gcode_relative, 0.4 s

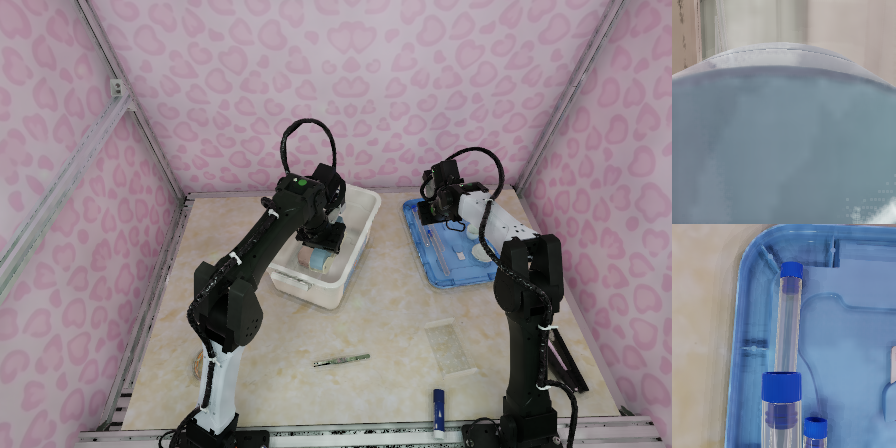R 553 -216 98, 50 8 -86, 18 -98 1, 14. L 395 69 173, 13 -22 -97, -41 -90 15, 38. Camera -112 52 885, 63 0 -77, -2 -100 -2

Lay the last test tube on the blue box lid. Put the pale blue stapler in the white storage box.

T1 G91 G1 X41.9 Y-21.1 Z-18.4 A0.2 B-0.6 C-1.8 S0.0
T2 G91 G1 X11.2 Y3.0 Z-54.1 A0.2 B2.7 C0.4 S0.0
